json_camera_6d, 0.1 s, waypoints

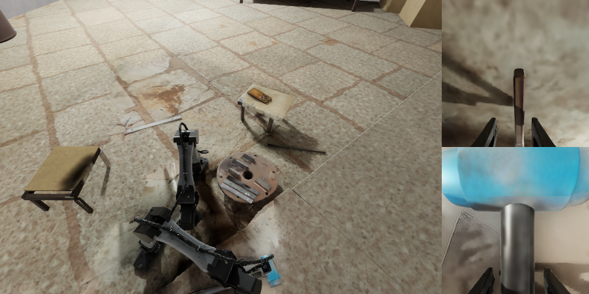R 102 491 796, 45 49 74, 26 73 -64, 51. L -137 363 1033, 0 69 73, -65 -55 52, 37. Camera 1038, 0 -67 -74
{"right": {"position": [0.102, 0.491, 0.796], "rotation": [0.853, -0.481, -0.202, 0.259, 0.727, -0.636], "gripper": 0.051}, "left": {"position": [-0.137, 0.363, 1.033], "rotation": [-0.758, 0.475, -0.446, -0.652, -0.550, 0.523], "gripper": 0.037}}

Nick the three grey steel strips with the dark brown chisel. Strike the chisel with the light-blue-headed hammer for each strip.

{"right": {"position": [0.105, 0.488, 0.792], "rotation": [0.844, -0.495, -0.208, 0.265, 0.721, -0.641], "gripper": 0.050}, "left": {"position": [-0.137, 0.369, 1.046], "rotation": [-0.751, 0.495, -0.436, -0.660, -0.561, 0.500], "gripper": 0.036}}
